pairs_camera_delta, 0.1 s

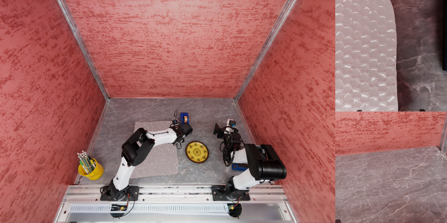R 376 96 909, 9 -64 76, 99 12 -2, 94. L 52 185 952, -3 18 98, 100 -6 4, 51. Camera 887, 1 -63 -78

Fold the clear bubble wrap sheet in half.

L: position x=-8 y=+11 z=+14 rotation rx=-1.1 ry=-1.3 rz=+1.1 grip=-1
